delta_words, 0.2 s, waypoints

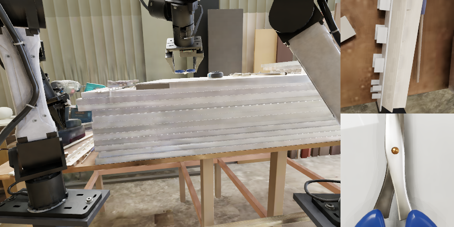R 48 -24 607, 5 81 59, 100 0 -9, 65. L -351 132 549, 25 96 12, 96 -26 9, 13. Camera 253, -1 20 98, 100 5 0

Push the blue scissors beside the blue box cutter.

R right 3 down 4 away 1 cw 1 close 41 L left 1 near 1 tipaway 0 open 1
